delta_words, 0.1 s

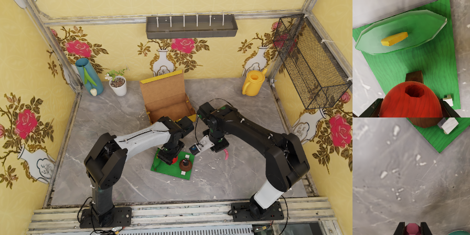R 146 815 377, 1 100 -2, -48 2 88, 15. L -36 849 348, -2 100 -2, 55 3 83, 57. Camera 919, -1 84 55, 100 2 0

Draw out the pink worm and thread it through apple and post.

R right 0 close 15 L right 3 down 13 away 2 tipaway 0 close 10
